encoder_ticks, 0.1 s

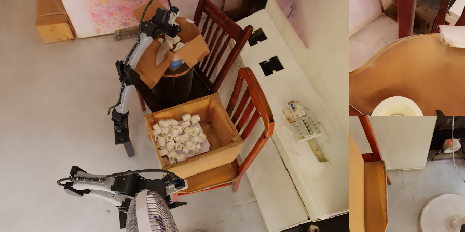R joints -19 50 64 -48 -14 -9, 269 -280 308, 85 -3 -53, -4 -100 0, 93. L joints 43 120 146 -60 0 0, 398 603 381, 62 57 -54, 68 -73 0, 48. Camera 194 -527 1348, 9 50 -86, 99 -17 0
1827,2619,2779,1506,1886,1941,93,2540,3409,3713,1371,2051,2047,48

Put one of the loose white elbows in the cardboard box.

1827,2619,2779,1506,1886,1941,93,2542,3417,3722,1347,2047,2048,64
